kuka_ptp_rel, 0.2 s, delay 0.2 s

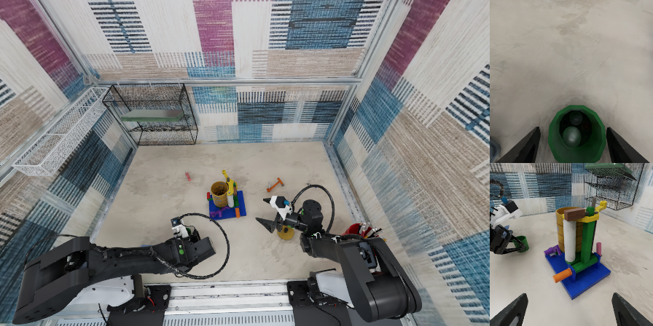R joints 7 78 10 54 -56 -11, 256 -129 128, 42 89 -14, 90 -43 -2, 82. L joints -64 82 30 -33 -45 -84, 193 176 29, 65 25 -71, 37 -93 0, 66. Camera -45 -60 794, 62 -1 -78, -3 -100 -1

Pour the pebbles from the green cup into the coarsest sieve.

R: GRIP(82.3)
L: PTP_REL {A1 0.01, A2 -0.06, A3 -0.04, A4 -0.01, A5 0.00, A6 0.01}
